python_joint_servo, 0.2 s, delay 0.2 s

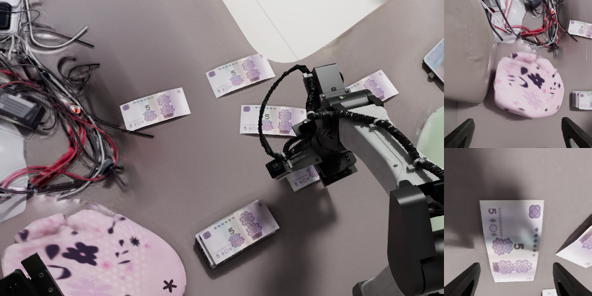R joints -16 98 60 -50 1 -101, 286 -281 36, 4 -2 -100, 100 -7 5, 80. L joints 13 78 99 -83 7 10, 283 245 305, 48 -2 -88, 1 -100 2, 94. Camera 113 32 950, 29 -17 -94, -50 -87 0
right.servo_j([-0.272, 1.705, 1.049, -0.869, 0.010, -1.767])
right.gripper.move(0.080)
left.servo_j([0.227, 1.364, 1.720, -1.445, 0.122, 0.183])
left.gripper.move(0.094)

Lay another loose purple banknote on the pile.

right.servo_j([-0.284, 1.736, 1.049, -0.856, 0.008, -1.778])
